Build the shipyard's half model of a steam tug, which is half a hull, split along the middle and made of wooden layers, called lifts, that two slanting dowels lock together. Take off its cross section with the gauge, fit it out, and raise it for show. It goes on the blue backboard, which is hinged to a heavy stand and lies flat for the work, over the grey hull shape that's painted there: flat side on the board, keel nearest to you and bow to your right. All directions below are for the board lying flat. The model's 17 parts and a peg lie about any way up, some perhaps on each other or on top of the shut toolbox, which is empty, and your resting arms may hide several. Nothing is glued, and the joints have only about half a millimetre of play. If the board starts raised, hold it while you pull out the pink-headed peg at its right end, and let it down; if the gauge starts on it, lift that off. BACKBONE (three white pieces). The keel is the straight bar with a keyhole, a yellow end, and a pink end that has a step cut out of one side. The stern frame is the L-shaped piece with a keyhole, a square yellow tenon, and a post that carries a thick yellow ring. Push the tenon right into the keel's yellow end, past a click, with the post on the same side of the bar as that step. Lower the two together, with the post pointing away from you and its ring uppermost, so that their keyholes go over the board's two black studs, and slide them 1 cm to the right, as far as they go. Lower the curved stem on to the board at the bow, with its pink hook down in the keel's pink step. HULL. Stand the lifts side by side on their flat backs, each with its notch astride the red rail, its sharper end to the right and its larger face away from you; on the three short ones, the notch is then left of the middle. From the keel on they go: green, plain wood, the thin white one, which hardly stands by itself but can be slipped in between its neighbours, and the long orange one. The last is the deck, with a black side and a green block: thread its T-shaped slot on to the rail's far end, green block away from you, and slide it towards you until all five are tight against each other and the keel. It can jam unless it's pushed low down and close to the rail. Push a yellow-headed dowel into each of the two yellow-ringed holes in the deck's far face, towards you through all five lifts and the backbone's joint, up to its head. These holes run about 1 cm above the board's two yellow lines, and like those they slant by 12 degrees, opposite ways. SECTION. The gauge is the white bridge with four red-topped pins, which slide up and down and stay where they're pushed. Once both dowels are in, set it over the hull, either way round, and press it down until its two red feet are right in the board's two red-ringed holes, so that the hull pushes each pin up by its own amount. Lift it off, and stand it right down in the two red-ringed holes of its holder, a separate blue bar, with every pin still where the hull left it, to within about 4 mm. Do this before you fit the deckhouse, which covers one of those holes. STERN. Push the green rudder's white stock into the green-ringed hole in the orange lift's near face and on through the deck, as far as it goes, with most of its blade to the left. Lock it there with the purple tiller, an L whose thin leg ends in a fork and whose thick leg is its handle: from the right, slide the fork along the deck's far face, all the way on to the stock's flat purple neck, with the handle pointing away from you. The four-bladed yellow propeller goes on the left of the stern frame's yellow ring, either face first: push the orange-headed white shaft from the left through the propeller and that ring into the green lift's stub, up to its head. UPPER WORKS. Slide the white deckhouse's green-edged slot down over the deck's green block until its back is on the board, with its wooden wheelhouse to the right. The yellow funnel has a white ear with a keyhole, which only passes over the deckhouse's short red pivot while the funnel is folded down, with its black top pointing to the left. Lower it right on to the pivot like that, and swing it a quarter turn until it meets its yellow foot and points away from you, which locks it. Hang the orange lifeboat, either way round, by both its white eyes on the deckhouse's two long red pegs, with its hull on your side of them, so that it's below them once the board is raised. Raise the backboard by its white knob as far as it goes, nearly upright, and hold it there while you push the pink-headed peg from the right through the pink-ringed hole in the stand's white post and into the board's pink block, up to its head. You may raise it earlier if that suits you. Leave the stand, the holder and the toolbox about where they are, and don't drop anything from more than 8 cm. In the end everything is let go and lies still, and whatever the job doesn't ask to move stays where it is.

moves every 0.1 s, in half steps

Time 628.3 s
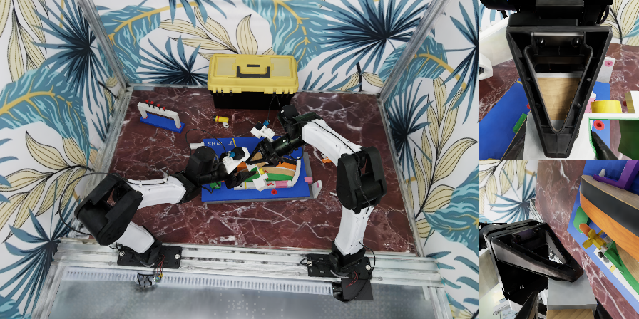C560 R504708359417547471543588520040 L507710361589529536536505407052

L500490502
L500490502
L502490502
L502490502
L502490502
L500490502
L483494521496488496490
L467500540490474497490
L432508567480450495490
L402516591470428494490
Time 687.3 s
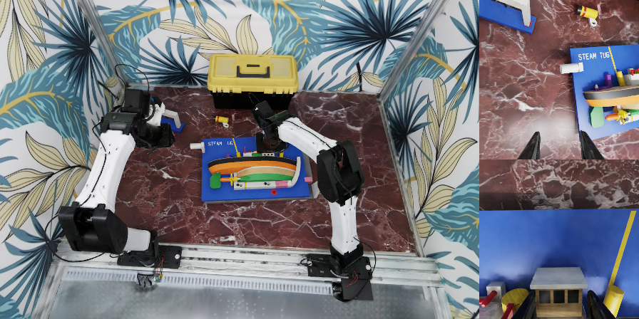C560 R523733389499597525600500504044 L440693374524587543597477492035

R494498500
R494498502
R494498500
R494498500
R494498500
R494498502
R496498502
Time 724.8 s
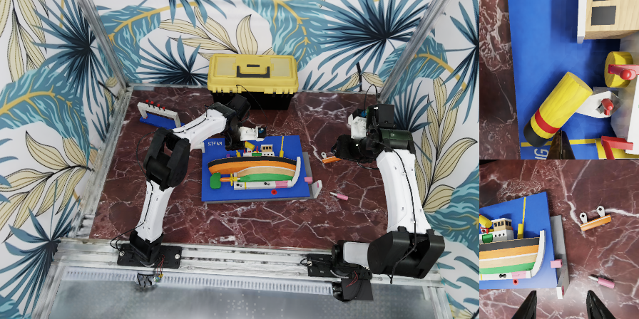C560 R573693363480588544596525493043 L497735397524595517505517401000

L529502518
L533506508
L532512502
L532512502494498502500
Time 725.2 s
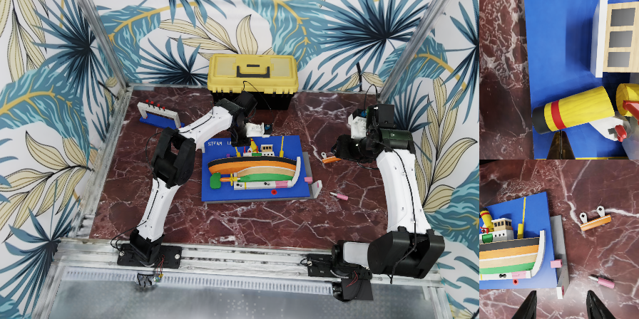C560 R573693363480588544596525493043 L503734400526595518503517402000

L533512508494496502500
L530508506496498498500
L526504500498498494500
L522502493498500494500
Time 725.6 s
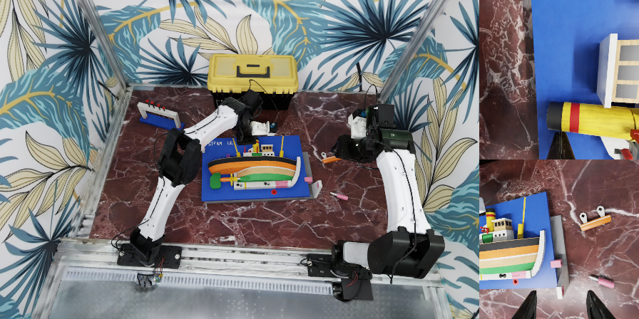C560 R573693363480588544596525493043 L508735402526595518503518402000

L526500492497500492500
L526500494497502492500
L526500494497502492500
L526500494497502492500
L526500494497502492500
L526502494497502492500
L524502494497502492500
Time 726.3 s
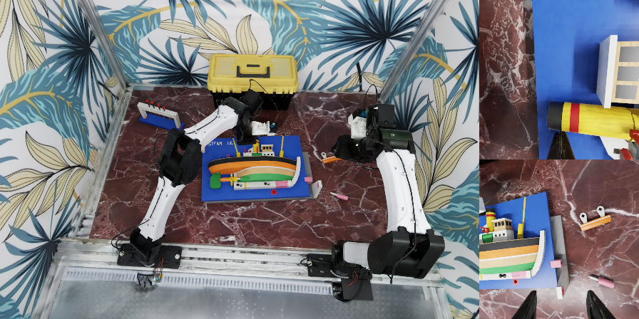C560 R573693363480588544596525493043 L508734402526595518504517402000

L516504493498500496500
L508506493496500498500
L502508494
L498510494496500500500
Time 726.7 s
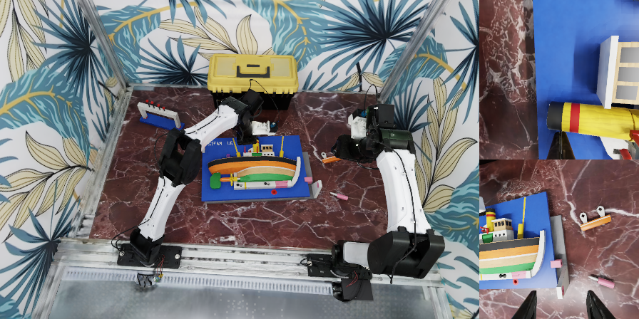C560 R573693363480588544596525493043 L508734402526595518504517402000

L492512493496500502500
L486512493
L480514493496498504500
L480514493496498504500
L482512493496498504500
L484506497
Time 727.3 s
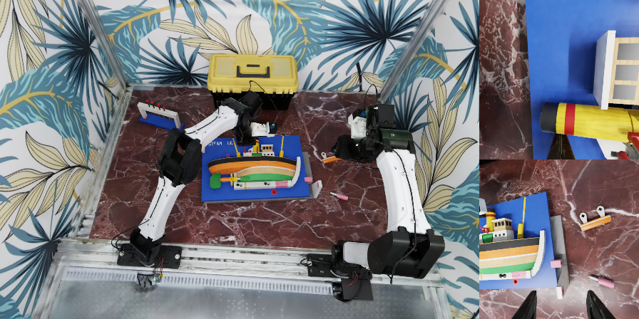C560 R573693363480588544596525493043 L507736401526595516504515401000

L484502499
L484502499
L484502499
L484502501
L486498503
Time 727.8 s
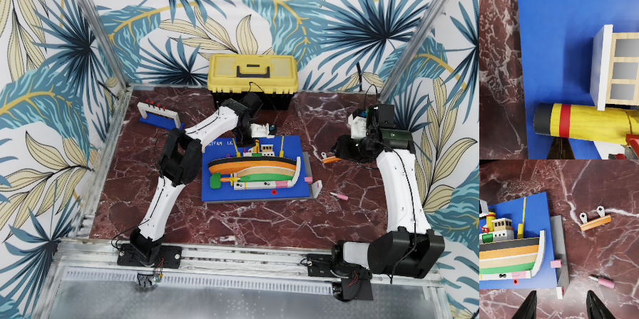C560 R573693363480588544596525493043 L507737400525596515504514401000

L486494505
L488492507
L490492505
L492490505
L494490504
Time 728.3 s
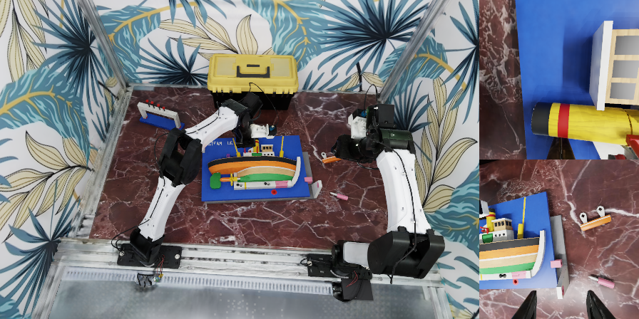C560 R573693363480588544596525493043 L507737400525596515504514401000

L494490504
L496490502
L498492500
L498494500
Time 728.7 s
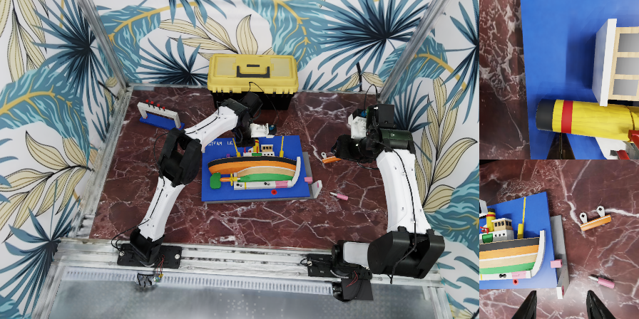C560 R573693363480588544596525493043 L506736400524596516504516401000

hold
hold
hold
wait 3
R507520516498494494536 L492486497
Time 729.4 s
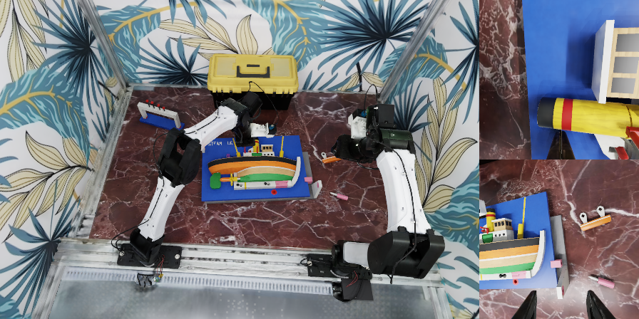C560 R573694363480588544596525493052 L506736400524596516504516401000

R512542529495490490536 L486470493
R524580555491480483519 L469446486498492496500
R533608574488474475500 L455424479497484492500
R542624585488468471500 L428418469495460484500
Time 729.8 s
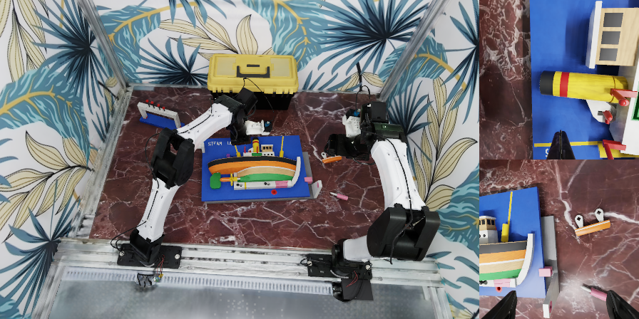C560 R575705371483592536598519499079 L500729398524596516510514402000

R544624589490464469500 L411422462495442478500
R541608583494466468500 L401432456492428472500
R539594580496468470500 L406434466494422468500
R533568572502472474500 L412434474496418466500
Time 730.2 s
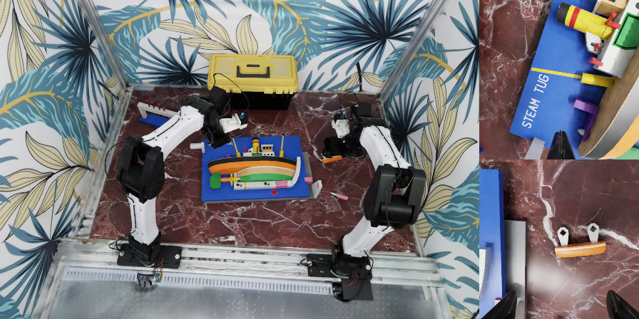C560 R581725381489596525599508513079 L480717389526594521545508411000

R530550566505476478500 L412436476496418466500
R523534547503480484500 L412438472496418466500
R518524535501486488500 L410438470494418466500
R511514521501490492500 L408438468494418466500
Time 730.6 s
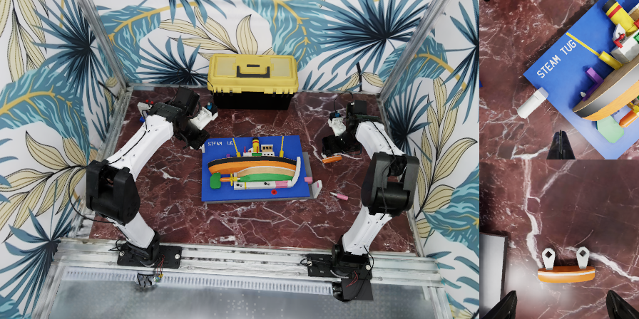C560 R583731387494596526598501521079 L463706383527590533578499438000

R507508514502494494500 L406440466492418466500
R505506508500496496500 L411450464488426469500
R504506506 L420458465486434473500
R504506504 L438472470486446477500
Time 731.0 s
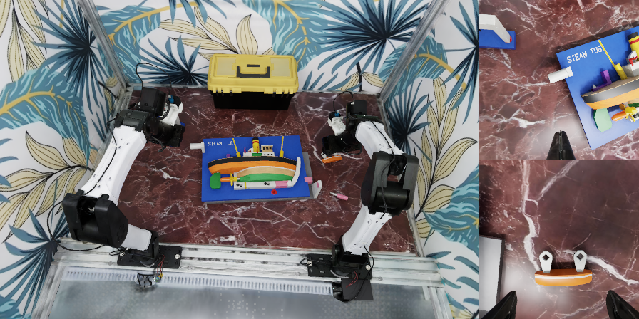C560 R584731388495596527598499522079 L446696377525587542595486473000

R504506504 L450482473487456481500
R502506504 L471490482489470485500
R502506502 L481494487491478489500
L496500496495488492500
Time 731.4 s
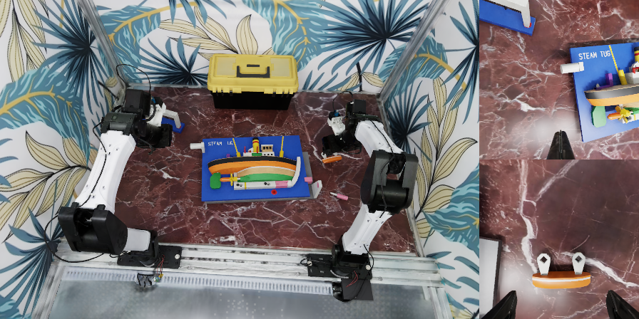C560 R584731389495596526597499523079 L440693374523587543597479491000

L500500502498494494500
L504500504
L504502506
L504502506
